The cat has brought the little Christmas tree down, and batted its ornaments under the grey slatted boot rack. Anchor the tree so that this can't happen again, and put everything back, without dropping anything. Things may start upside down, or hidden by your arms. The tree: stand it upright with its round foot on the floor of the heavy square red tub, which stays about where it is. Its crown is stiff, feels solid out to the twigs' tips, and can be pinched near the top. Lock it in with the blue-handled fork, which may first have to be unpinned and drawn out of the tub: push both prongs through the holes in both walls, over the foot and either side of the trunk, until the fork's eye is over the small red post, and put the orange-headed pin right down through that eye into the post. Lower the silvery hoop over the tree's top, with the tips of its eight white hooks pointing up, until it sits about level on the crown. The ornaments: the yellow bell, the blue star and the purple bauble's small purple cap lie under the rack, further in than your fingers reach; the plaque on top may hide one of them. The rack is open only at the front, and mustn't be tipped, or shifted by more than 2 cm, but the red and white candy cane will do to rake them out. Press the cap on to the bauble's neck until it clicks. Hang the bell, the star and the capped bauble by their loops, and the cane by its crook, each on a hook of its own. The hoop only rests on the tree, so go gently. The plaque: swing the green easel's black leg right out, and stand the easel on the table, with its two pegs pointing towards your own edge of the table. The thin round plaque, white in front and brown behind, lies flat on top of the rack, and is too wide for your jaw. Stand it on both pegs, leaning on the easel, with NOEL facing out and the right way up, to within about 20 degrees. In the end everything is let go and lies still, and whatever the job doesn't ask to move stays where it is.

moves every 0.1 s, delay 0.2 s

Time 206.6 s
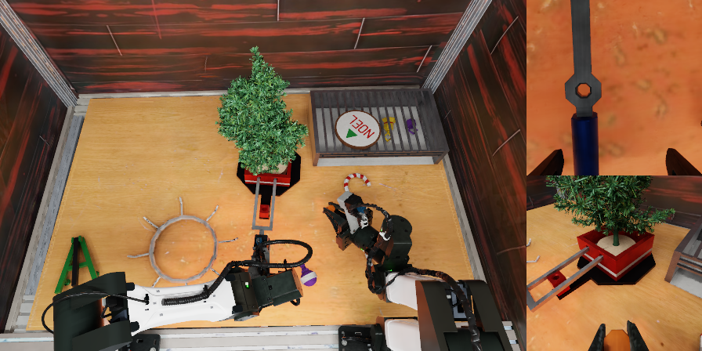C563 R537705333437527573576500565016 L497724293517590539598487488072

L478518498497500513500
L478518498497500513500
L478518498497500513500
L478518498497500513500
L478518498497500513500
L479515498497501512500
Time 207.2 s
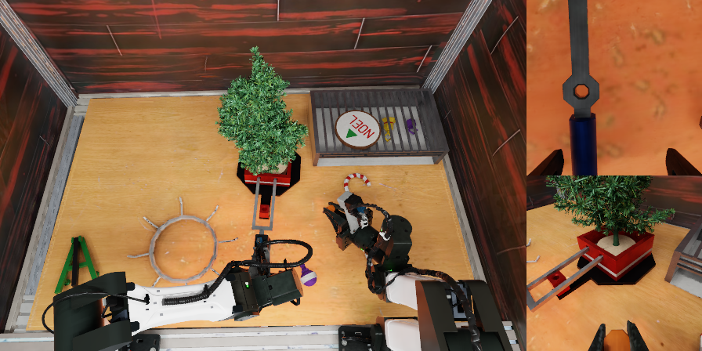C563 R537705333437527573576500565016 L497725293516591539598487488072

L484509498498501509500
L489503498499501505500
L493502498499501504500
L493502498499500503500
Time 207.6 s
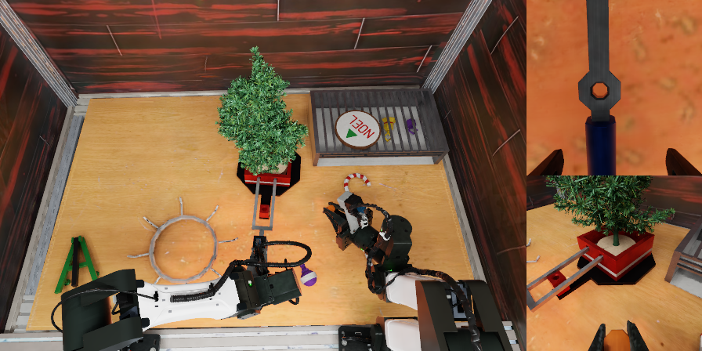C563 R537705333437527573576500565016 L494728293510592538599494488072

L493502498499500503500
L493502498499500503500
L493502498499500503500
L493502498499500503500
L493502498499500503500
L494502498499500503500
L494502499
L496502499
L497501499
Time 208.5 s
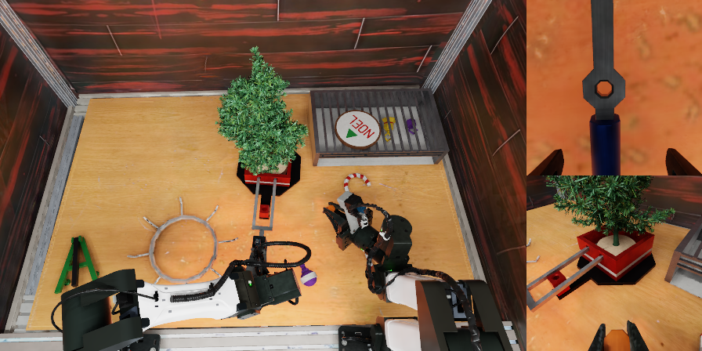C563 R537705333437527573576500565016 L493728293509592537599495488072

L497501499
L497501499
L498501499500500501460
L498501499500500501460
L498501499500500501460
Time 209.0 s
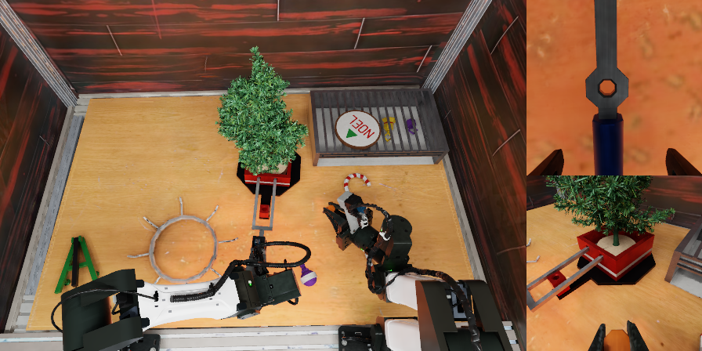C563 R537705333437527573576500565016 L492728293508592537599496488063

L498501499500500501467
L498501499500500501476
L498501499500500501481
L498501500500500501481
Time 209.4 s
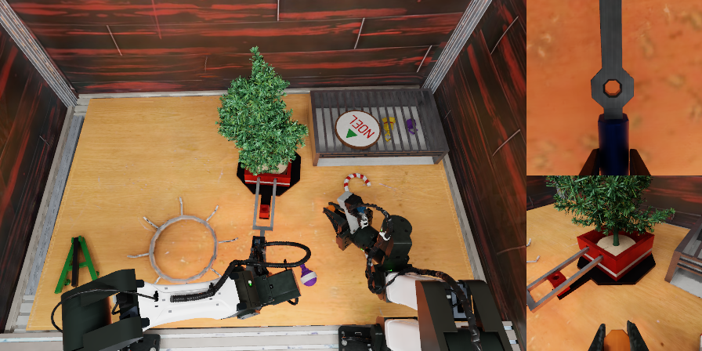C563 R537705333437527573576500565016 L492728293508593537599496488020

L498501500500500501481
hold
L498501500
hold
hold
L498501500
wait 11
L499497500499500501490
L498494500498500501490
L498487501495501502490
L500479502493500501490
L503472503490500500490
L505468504490499498490
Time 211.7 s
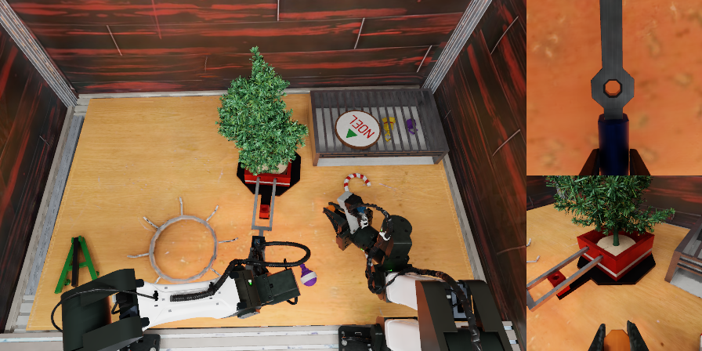C563 R537705333437527573576500565016 L491728293505593536599500487020

L506472513492499497490
L507477521494499496490
L508482533498499496490
L511485544501499495490
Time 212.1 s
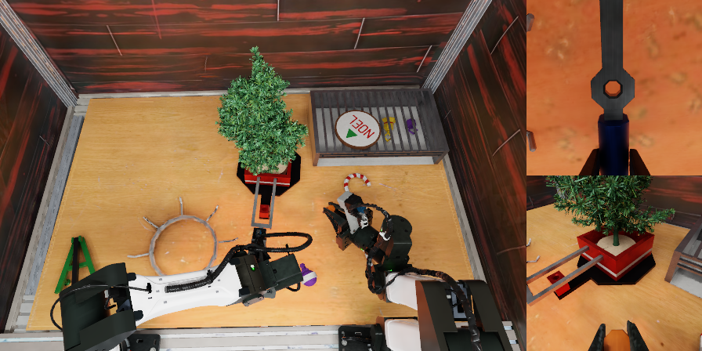C563 R537705333437527573576500565016 L490722294502596526599502486020

L513488551504498495490
L513489549504498495490
L512488548505498496490
L513489555508498495490
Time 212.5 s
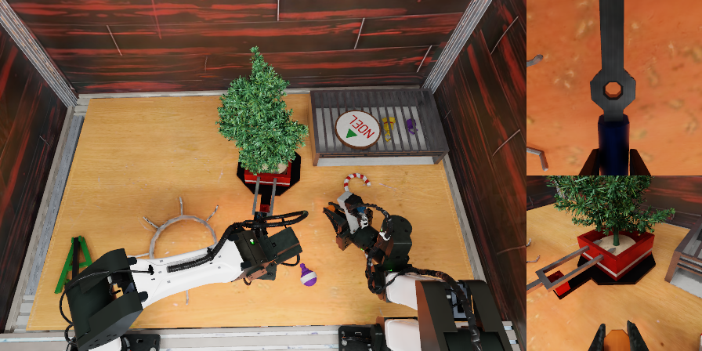C563 R537705333437527573576500565016 L491721301501598520599501486020

L513491556511497494490
L512490547511498494490
L512490541511497495490
L512490541511497495490
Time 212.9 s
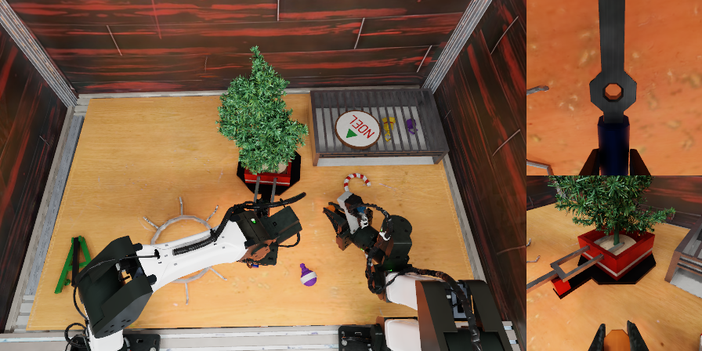C563 R537705333437527573576500565016 L491721309501599516599501485020

L512490541511497495490
L512490542511497495490
L512491542511497495490
L511491541511497495490
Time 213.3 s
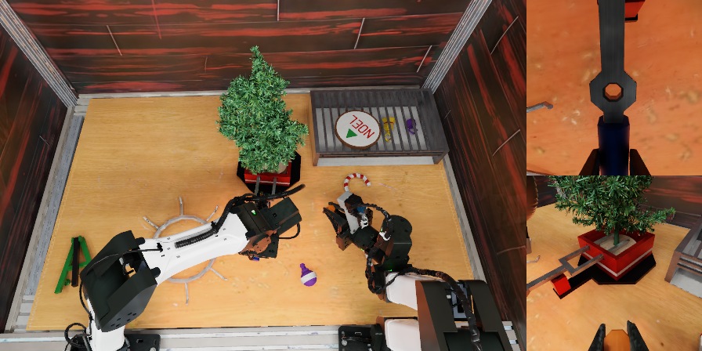C563 R537705333437527573576500565016 L492720313501599516599501485020

L511491539511497495490
L511491538511497495490
L511491537511497495490
L510491536511497495490
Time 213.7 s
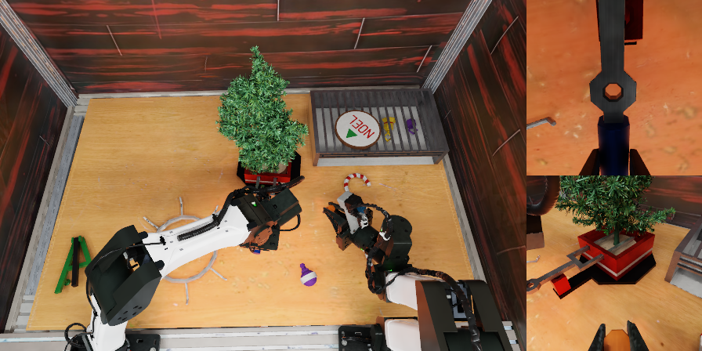C563 R537705333437527573576500565016 L492720317501599516599501485020

L510491534511497495490
L510491533511497495490
L510491532511497495490
L510492531511497495490
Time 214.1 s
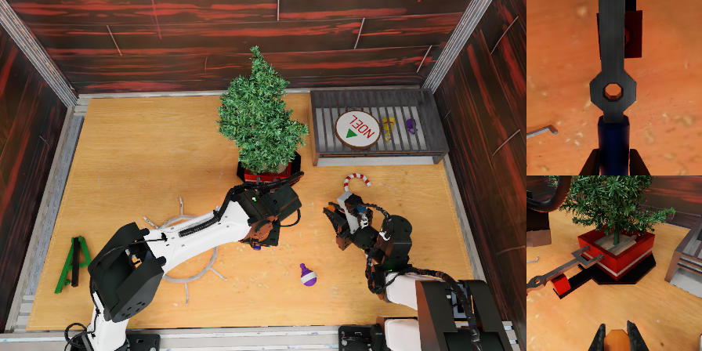C563 R537705333437527573576500565016 L493720319502599516599501485020

L510492530511497495490
L510492530511496495490
L510492530511496495490
L510492530511496495490
L510492529511496495490
L510492529511496495490
L510492529511496495490
L510492529511496495490
L510492529510496495490
L510492528510497495490
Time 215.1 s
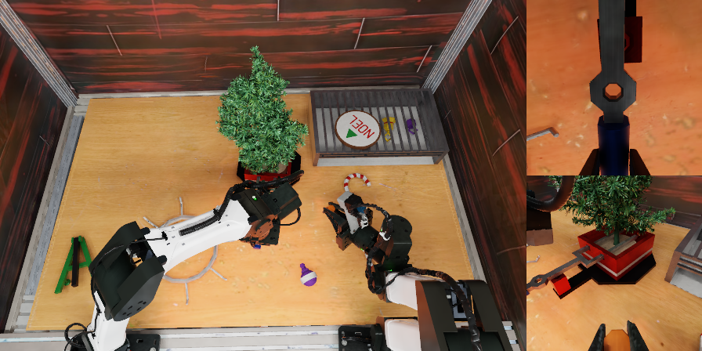C563 R537705333437527573576500565016 L493720320501599516599501485020

L509492528510497495490
L509492527510497495490
L509492526510497495490
L509492524510497495490
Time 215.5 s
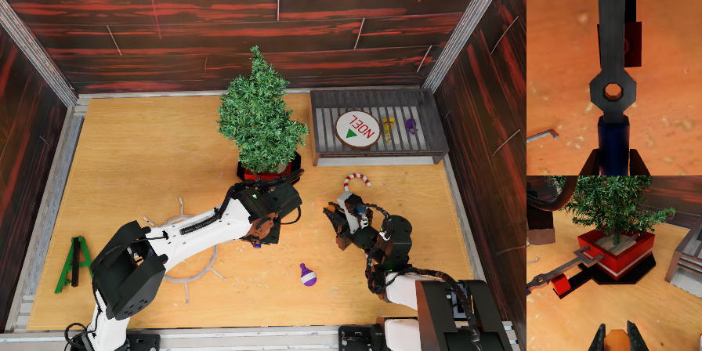C563 R537705333437527573576500565016 L493720320501599516599501485020

L509492522510497495490
L508492517510497495490
L507492511510497495490
L506492506510497495490
L506492501510497495490
L505491497509497496490
L504491493508496497490
L503491491506496497490
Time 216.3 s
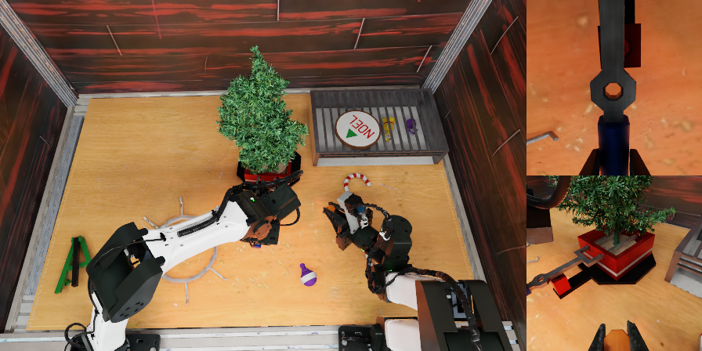C563 R537705333437527573576500565016 L493720320503598520599500485020

L503491488505496497490
L503491486503496496490
L502491484501496496490
L502491483499497496490
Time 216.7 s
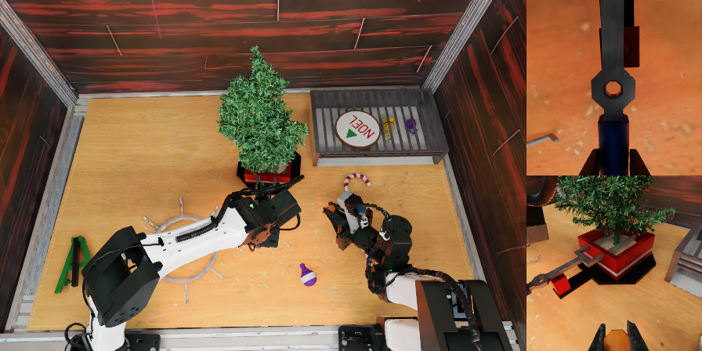C563 R537705333437527573576500565016 L493720320503596526599501485020

L502491482498497497490
L502491482497497497490
L501491482497497497490
L501491482497497497490
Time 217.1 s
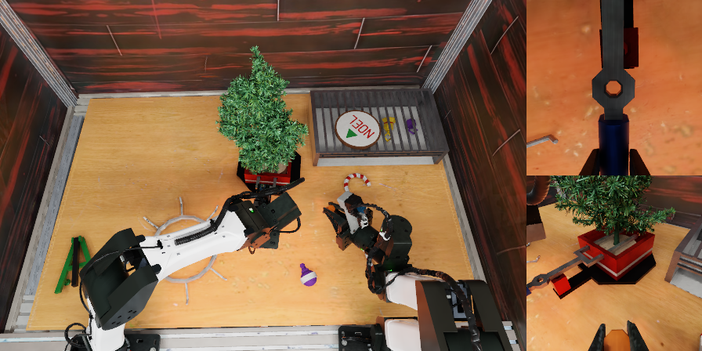C563 R537705333437527573576500565016 L493720320503596528599501486020

L500491483497498497490
L500491483497498497490
L500491483497498497490
L500491483497498498490
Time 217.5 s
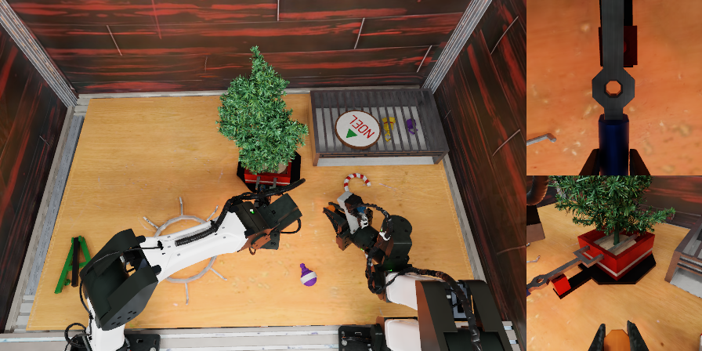C563 R537705333437527573576500565016 L493720320503596529599501486020

L500491483497498498490
L500491483497498498490
L500491483497498498490
L500491483497498498490
L500491484497498498490
L500491487497499498490
L501492496498499497490
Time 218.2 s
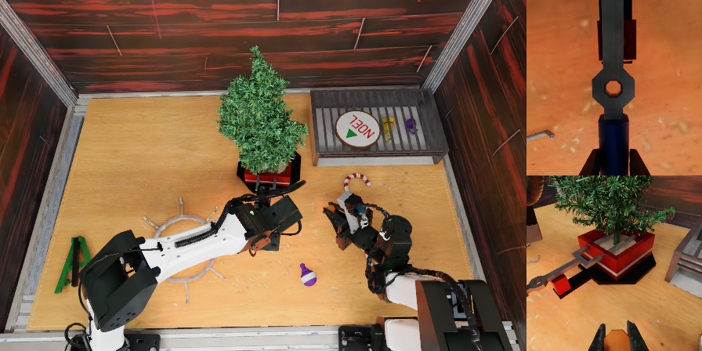C563 R537705333437527573576500565016 L493720318503596528599501487020

L502494500499500497490
L503494501499500497490
L503494501499500497490
L503494501499500497490
L503494501499500497490
L503494501499500497490
L503494501500500497490
L502494502
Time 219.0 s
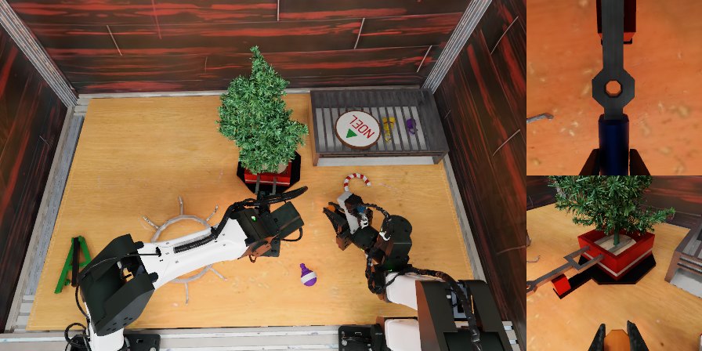C563 R537705333437527573576500565016 L493719315503596526599501488020

L502495502
L502496503
L502496504
L502497504
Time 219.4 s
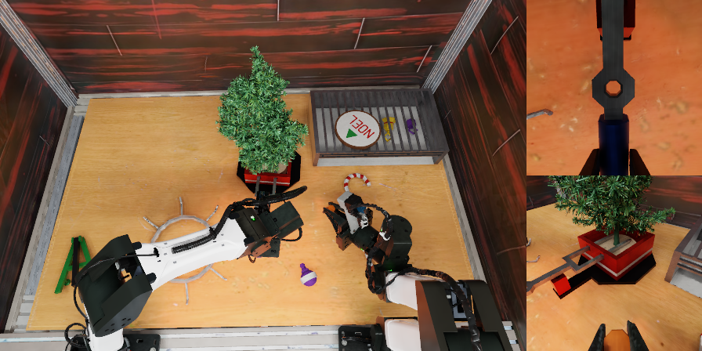C563 R537705333437527573576500565016 L493719314503597525599500488020

L502497504
L503496506
L504496507
L505495510
L506495514
L507495516
L507496519502500498490
L508498521503500498490
L509499524504500498490
